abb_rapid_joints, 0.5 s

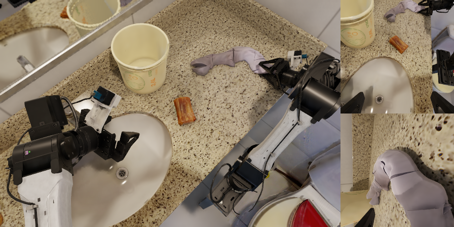R joints -84 124 74 -22 -61 6, 192 -631 38, 89 -5 -46, -46 -21 -86, 65. L joints -27 100 97 -60 41 38, 308 -54 246, 0 -74 -67, -97 -17 18, 94. Camera 64 16 796, 30 -30 -90, -71 -71 0
T_ROB_R: MoveAbsJ [-84.2,124.0,74.2,-22.4,-61.4,5.9], vmax, fine, tool0;
T_ROB_R: g_MoveTo 65.4;
T_ROB_L: MoveAbsJ [-27.2,99.8,97.3,-60.4,41.1,37.9], vmax, fine, tool0;
T_ROB_L: g_MoveTo 94.2;

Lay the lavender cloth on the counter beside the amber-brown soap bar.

T_ROB_R: MoveAbsJ [-85.9,122.5,75.8,-24.9,-61.6,2.5], vmax, fine, tool0;
T_ROB_R: g_MoveTo 65.6;
T_ROB_L: g_MoveTo 94.4;
